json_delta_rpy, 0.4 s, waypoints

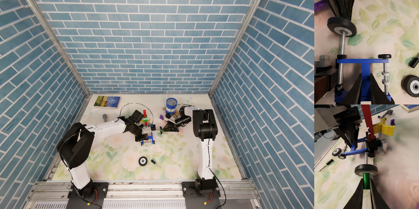R 352 -126 32, -25 87 -43, 94 12 -31, 15. L 285 1 40, -1 -51 -86, -99 -13 9, 16. Camera -53 -58 801, 64 -1 -77, -1 -100 1

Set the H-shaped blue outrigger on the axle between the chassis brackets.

{"right": {"position": {"x": 0.3, "y": 16.6, "z": 2.4}, "rotation": {"roll": -2.5, "pitch": -3.0, "yaw": 1.5}, "grip": 0.13}, "left": {"position": {"x": 0.4, "y": 0.3, "z": -0.1}, "rotation": {"roll": 0.5, "pitch": -0.3, "yaw": 0.6}, "grip": 0.17}}
